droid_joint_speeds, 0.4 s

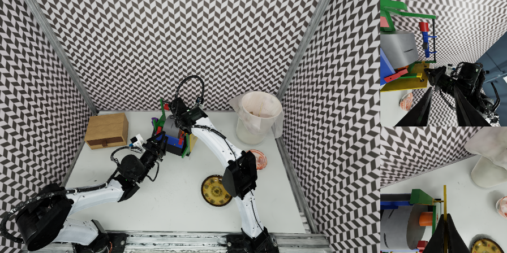R joints 36 122 124 -64 36 49, 461 -88 222, 64 -26 -72, -38 -93 0, 4. L joints -42 82 33 58 -13 -90, 343 51 274, 86 -48 16, -12 11 99, 40. Camera -103 -68 887, 63 2 -78, 1 -100 -1

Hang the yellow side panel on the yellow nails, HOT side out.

[-0.02, 0.02, 0.02, 0.01, -0.01, -0.02, 1.00, 0.00, 0.00, 0.00, 0.00, 0.00, 0.00, 0.58]
